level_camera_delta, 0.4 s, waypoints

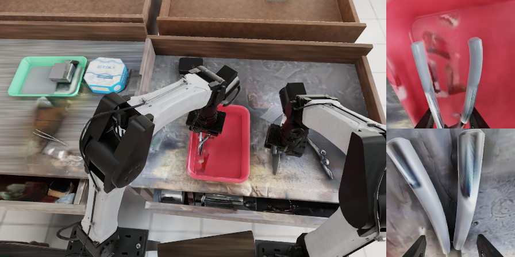R 244 701 272, 0 100 -1, 94 0 -33, 57. L 21 674 323, 1 100 1, 96 0 -27, 39. Camera 704, -3 90 45, 100 3 0

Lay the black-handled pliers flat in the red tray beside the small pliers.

R500503504502500500499 L499523497499500501487
